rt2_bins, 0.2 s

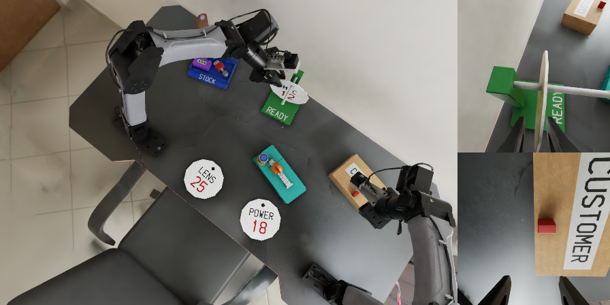R 255 -316 94, 0 0 -100, 97 -22 0, 50. L 391 127 138, 22 -71 -67, -96 -30 1, 24. Camera -6 7 952, 15 12 -98, 63 -78 0

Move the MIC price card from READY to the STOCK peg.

0 128 128 128 128 128 128 116 128 128 128 128 128 128 187
